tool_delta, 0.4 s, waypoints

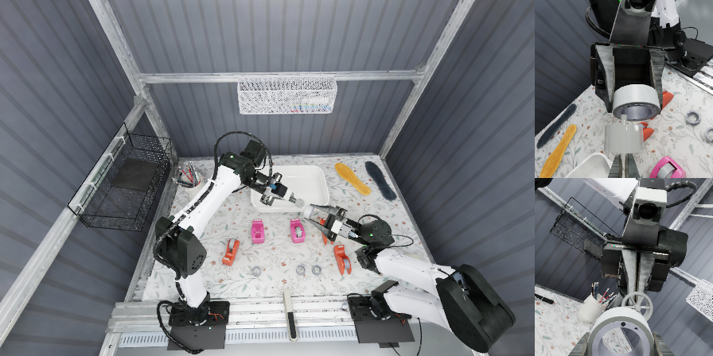R 127 589 342, -92 -28 29, 40 -58 71, 42. L 71 572 379, 87 41 -28, -47 49 -73, 4. Camera 886, -1 77 63, 100 1 0

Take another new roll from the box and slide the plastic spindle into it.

R509509502495503496496 L500500500500500500496
